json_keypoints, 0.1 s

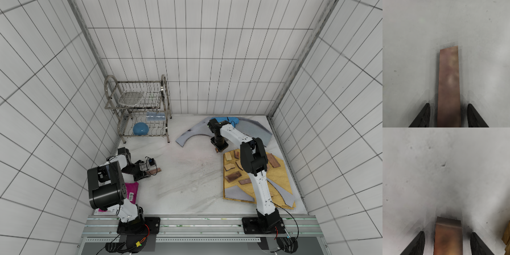R 434 -135 14, 9 -13 -99, -84 -55 0, 49. L 263 305 14, 19 -48 -86, -93 -36 0, 45. Camera -115 49 892, 64 0 -77, 0 -100 0
{"right": {"points": [423.5, -119.9, 132.3, 462.6, -116.4, 13.8, 404.8, -153.9, 13.7]}, "left": {"points": [240.2, 362.8, 116.9, 232.4, 293.5, 14.0, 292.7, 316.5, 14.2]}}

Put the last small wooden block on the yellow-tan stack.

{"right": {"points": [423.5, -119.9, 132.3, 460.5, -117.7, 13.8, 407.0, -152.6, 13.7]}, "left": {"points": [238.5, 362.1, 114.8, 232.7, 293.4, 12.2, 288.2, 315.0, 11.9]}}
